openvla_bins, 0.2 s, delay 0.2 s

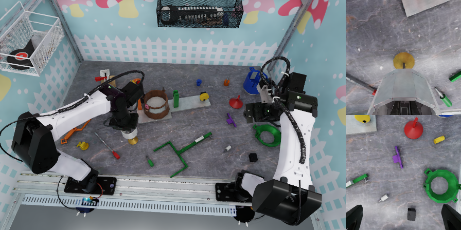R 319 -5 748, -6 8 100, 100 -7 6, 93. L -187 59 839, 2 48 87, 99 11 -8, 10. Camera 845, 1 -56 -83

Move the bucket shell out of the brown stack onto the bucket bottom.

128 128 128 128 128 128 255 128 128 129 129 128 128 11
